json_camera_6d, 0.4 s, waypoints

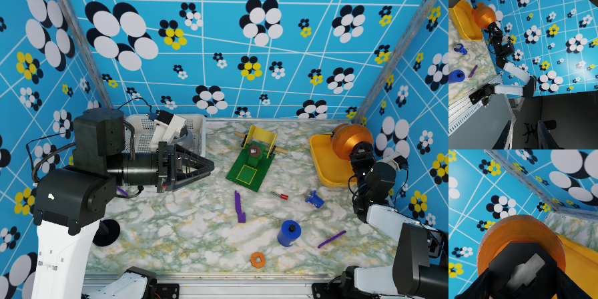R 481 11 867, 28 -67 69, 53 71 47, 66. L -34 36 467, 96 2 29, 27 -38 -88, 29. Camera 876, 2 -62 -78
{"right": {"position": [0.481, 0.011, 0.867], "rotation": [0.801, -0.230, -0.553, 0.529, 0.706, 0.471], "gripper": 0.066}, "left": {"position": [-0.034, 0.036, 0.467], "rotation": [-0.096, -0.923, 0.373, 0.269, -0.385, -0.883], "gripper": 0.029}}

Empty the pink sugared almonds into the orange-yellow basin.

{"right": {"position": [0.475, -0.049, 0.849], "rotation": [0.694, -0.338, -0.635, 0.621, 0.728, 0.291], "gripper": 0.025}, "left": {"position": [-0.036, 0.049, 0.473], "rotation": [-0.092, -0.884, 0.458, 0.293, -0.463, -0.836], "gripper": 0.030}}
